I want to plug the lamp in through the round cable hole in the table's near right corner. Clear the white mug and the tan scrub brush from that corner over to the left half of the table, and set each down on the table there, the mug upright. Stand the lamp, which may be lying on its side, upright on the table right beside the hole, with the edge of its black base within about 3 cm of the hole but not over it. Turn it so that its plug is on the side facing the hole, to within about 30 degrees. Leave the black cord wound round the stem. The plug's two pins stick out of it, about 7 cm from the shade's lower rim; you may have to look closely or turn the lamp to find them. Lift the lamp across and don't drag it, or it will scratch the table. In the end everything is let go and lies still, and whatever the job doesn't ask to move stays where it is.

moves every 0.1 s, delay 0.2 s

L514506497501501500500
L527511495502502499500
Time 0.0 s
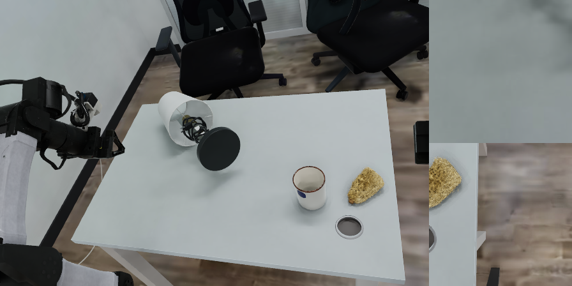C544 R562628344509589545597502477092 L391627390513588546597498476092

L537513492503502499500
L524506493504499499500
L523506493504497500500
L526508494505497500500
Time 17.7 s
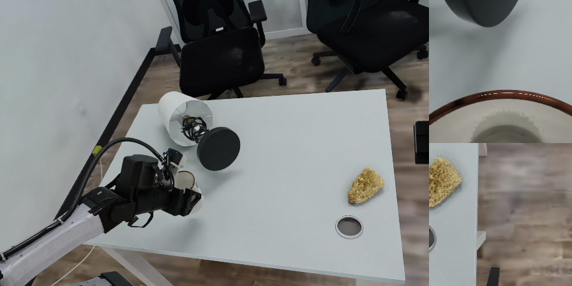C544 R562628344509589545597502477092 L427670380536574557584501446075

L496531493
L496527494
L498518497
L499515497
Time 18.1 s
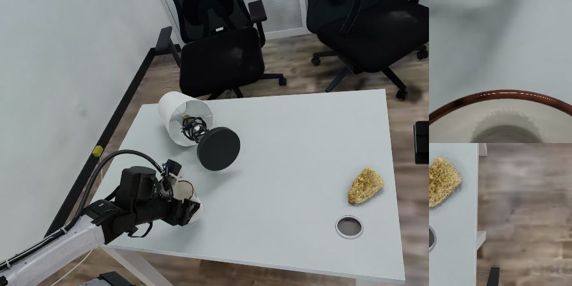C544 R562628344509589545597502477092 L425678379537574556583500444075

L499514498
L500513498
L499512497
L500510497
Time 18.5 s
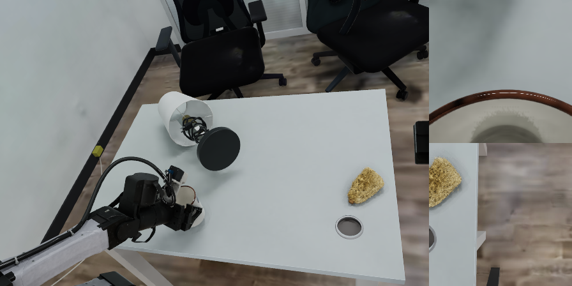C544 R562628344509589545597502477092 L424684379538573556583500444075

L500509497
L500509498
L500508497
L500505497
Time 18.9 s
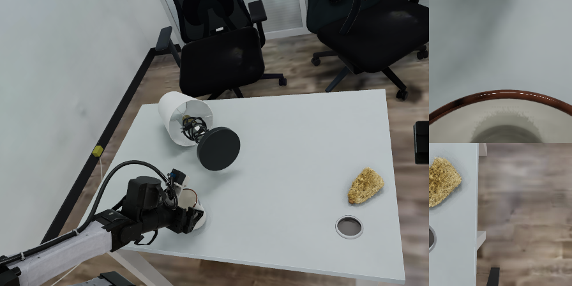C544 R562628344509589545597502477092 L424686379538573556583500444075

L500502497
L500501498502501498500
L500500498502501498500
hold
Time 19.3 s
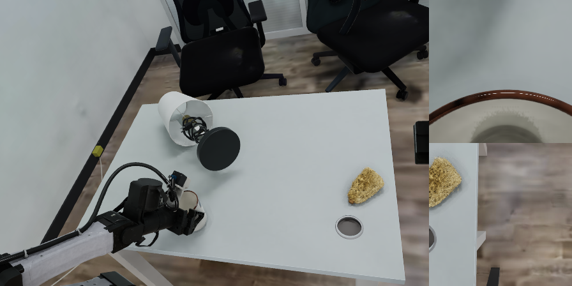C544 R562628344509589545597502477092 L424688378538574556583500444075

L500500498
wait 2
L500500498
L500500498
hold
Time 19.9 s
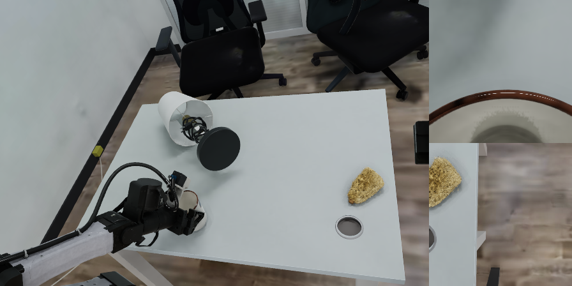C544 R562628344509589545597502477092 L424688378538574556583500444075

L501498499
L501497500
hold
hold
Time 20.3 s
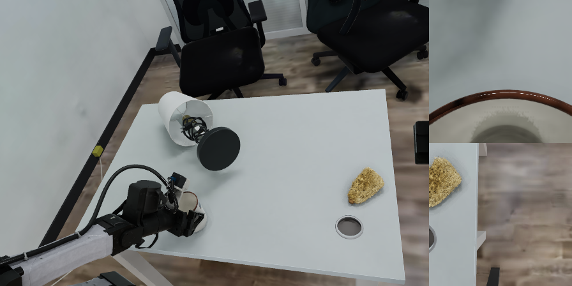C544 R562628344509589545597502477092 L424688378539573557582500443075

hold
L500503500
L500507500
L500507500500500500518
L499506499499500501518
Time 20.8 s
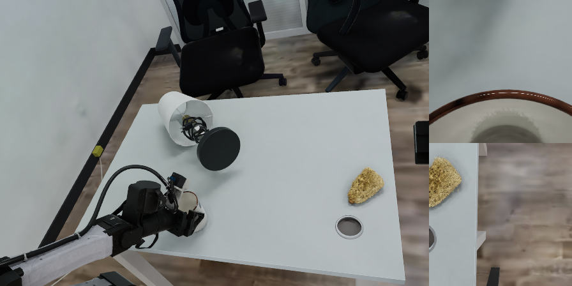C544 R562628344509589545597502477092 L424688378540572557582500443075

L498507497498500502510
L498508496497500502500
L498508496497500502500
L498508496497500502500
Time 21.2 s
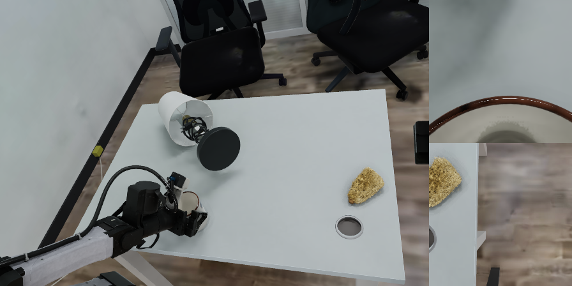C544 R562628344509589545597502477092 L425688379541570559582500443091

L488493481497500502500
L478478465497500502500
L478453465
L483438474504500498500
L505434487506501497500
L523441492505502497500
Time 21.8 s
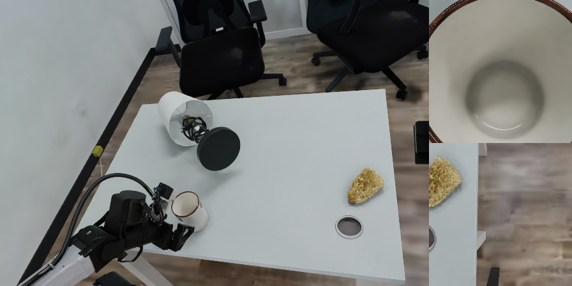C544 R562628344509589545597502477092 L417681367538574555582500443091

L535466498
L535488505500497500500
L535501509500495501500
L523499508501494500500
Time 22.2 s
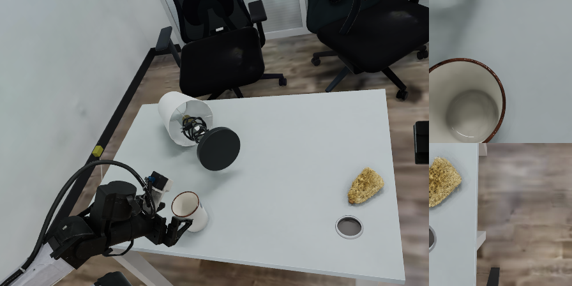C544 R562628344509589545597502477092 L426665362546570554577499436091

L525496508502495499500
L531494510502496499500
L540495510502497499500
L529497507501497500500
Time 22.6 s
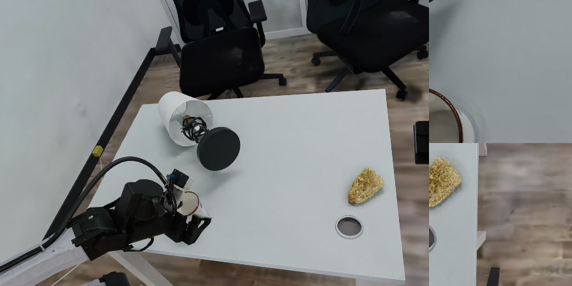C544 R562628344509589545597502477092 L436667363546570554576499435091

L529497506502497499500
L534494508503498498500
L543496509503499498500
L530498507
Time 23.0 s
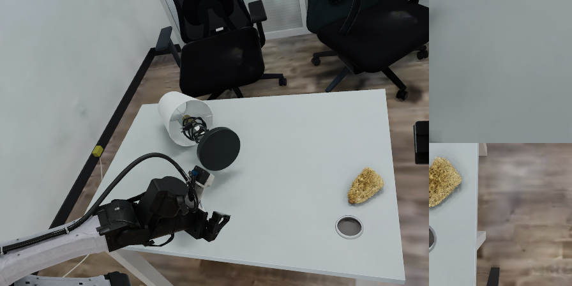C544 R562628344509589545597502477092 L447670364546571553575500434091

L531497506502499500500
L537496506
L545497507502500498500
L533498505
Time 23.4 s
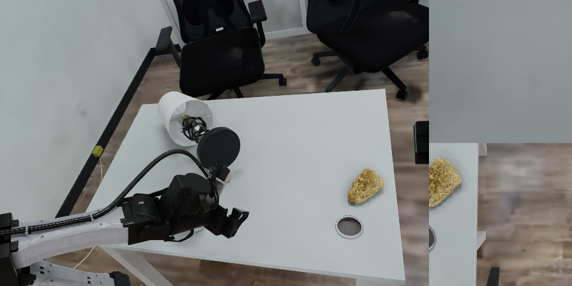C544 R562628344509589545597502477092 L459671366548570553574500433091

L532498506502499499500
L538498506502500499500
L546499506502501499500
L534500504
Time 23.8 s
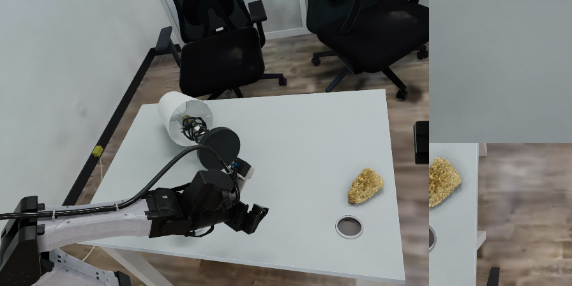C544 R562628344509589545597502477092 L470672367550570552572500431091

L534500504502500499500
L539499505
L547501505502501499500
L535502503
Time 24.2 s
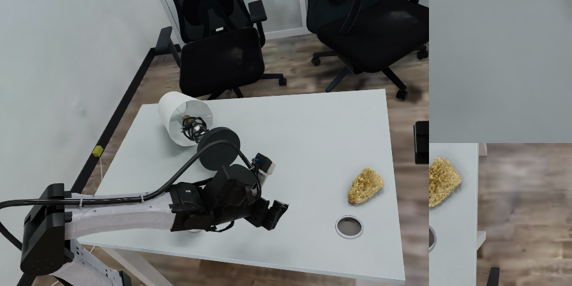C544 R562628344509589545597502477092 L482673368552569551570500429091

L535502503502500499500
L540501503502501499500
L547502503
L535504502502501500500
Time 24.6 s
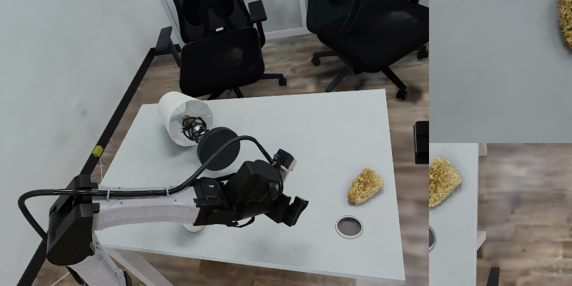C544 R562628344509589545597502477092 L494674369554568550568499427091

L535504502
L538505502502501501500
L544506502502502501500
L533508499502502502500
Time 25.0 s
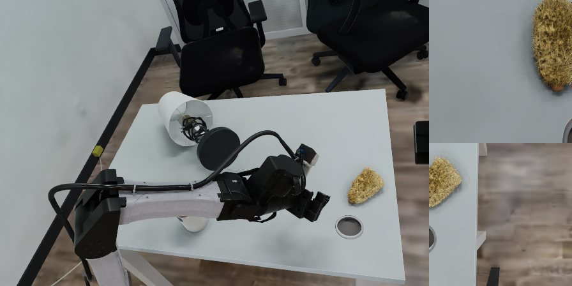C544 R562628344509589545597502477092 L506675370556567549567498426091

L528509499502502502500
L526507499502502502500
L525507499502502502500
L522508497501502503500
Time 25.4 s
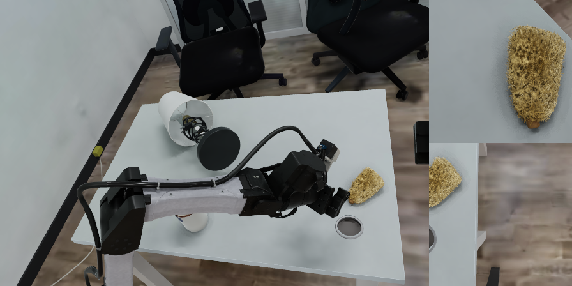C544 R562628344509589545597502477092 L517676371558565549566498424091

L518509496501502503500
L516508496
L515508495
L514508495
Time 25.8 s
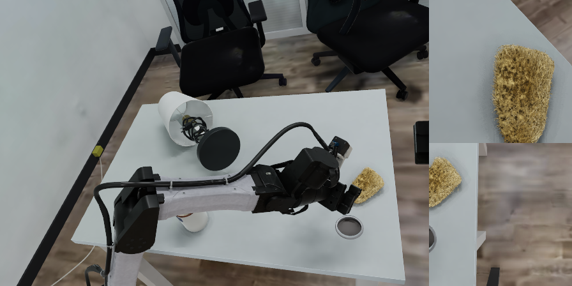C544 R562628344509589545597502477092 L523676372559565549565499424091

L514508495
L514509495
L511509495
L508509494
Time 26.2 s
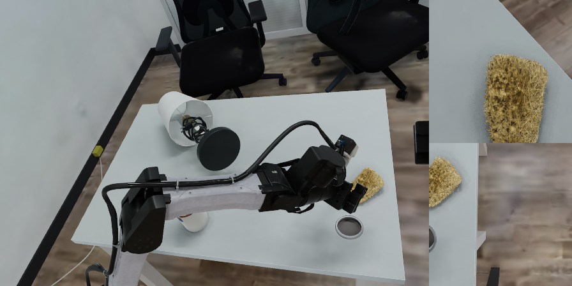C544 R562628344509589545597502477092 L526676373559565548564499423091

L505508494
L505508494
L505508494
L505508494
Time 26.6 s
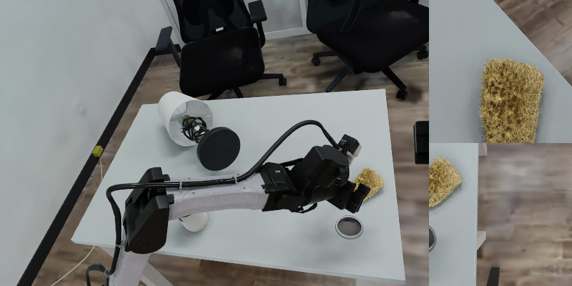C544 R562628344509589545597502477092 L527676372559565548564499423091

L505508494
L505508495
L505508495
L503507496
L502505497
L502504498
L502504498
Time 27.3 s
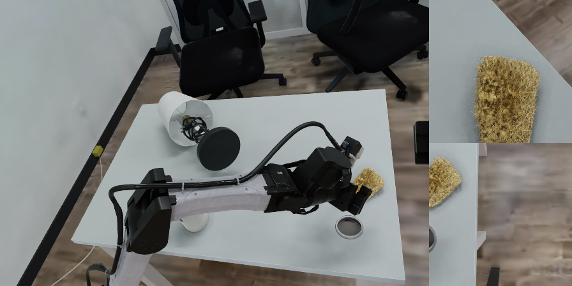C544 R562628344509589545597502477092 L528677372559565548564499423091

L502504498
L502504498
L502504498
L501504498
L500503499
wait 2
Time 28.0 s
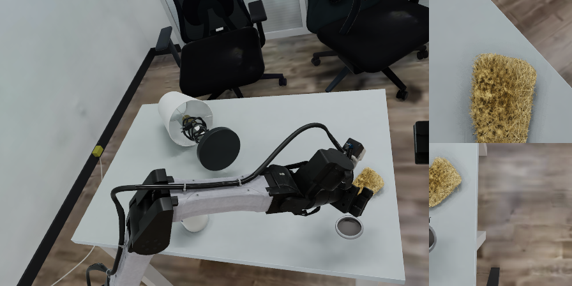C544 R562628344509589545597502477092 L528678371558566547563500422091

hold
hold
hold
hold
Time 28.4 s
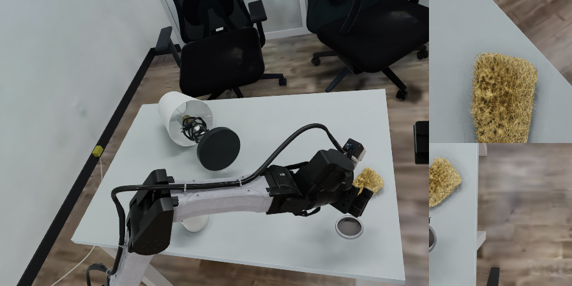C544 R562628344509589545597502477092 L528678371558566548564501423091

L508511507
L516522513
L520531517
L519532518
